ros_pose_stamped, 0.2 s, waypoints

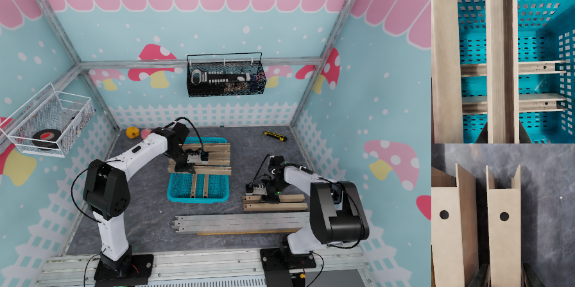R 232 -249 24, 0 33 -95, 100 -2 -1, 31. L 338 56 123, -5 -42 -90, -100 9 1, 19. Camera -90 -22 795, 65 -3 -76, -4 -100 1
right_pose: {position: {x: 0.2322, y: -0.2492, z: 0.0244}, orientation: {x: -0.705, y: -0.689, z: -0.115, w: 0.119}}
right_gripper: {position: 0.0309}
left_pose: {position: {x: 0.3375, y: 0.0560, z: 0.1228}, orientation: {x: 0.661, y: -0.718, z: 0.143, w: 0.165}}
left_gripper: {position: 0.0195}

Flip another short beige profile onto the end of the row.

right_pose: {position: {x: 0.2332, y: -0.2491, z: 0.0253}, orientation: {x: -0.703, y: -0.692, z: -0.112, w: 0.117}}
right_gripper: {position: 0.0311}
left_pose: {position: {x: 0.3372, y: 0.0579, z: 0.1216}, orientation: {x: 0.663, y: -0.718, z: 0.139, w: 0.163}}
left_gripper: {position: 0.0116}
